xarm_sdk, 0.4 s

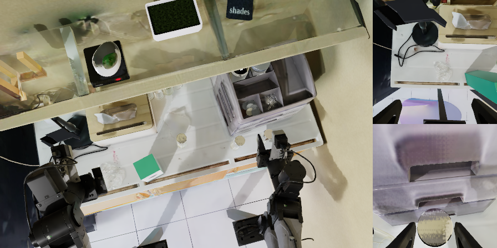R 278 -279 89, 92 -9 -37, -10 -99 -1, 50. L 271 268 260, 45 2 -89, 3 -100 0, 92. Camera 161 15 1096, 21 -5 -98, -24 -97 0
right.set_servo_cartesian([277.8, -279.4, 89.5, -179.0, -68.3, -6.7])
right.set_gripper_position(462)
left.set_servo_cartesian([271.2, 268.2, 259.9, -179.8, -26.6, 1.6])
left.set_gripper_position(850)

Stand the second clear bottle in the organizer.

right.set_servo_cartesian([281.2, -279.6, 90.3, -180.8, -68.9, -5.4])
right.set_gripper_position(458)
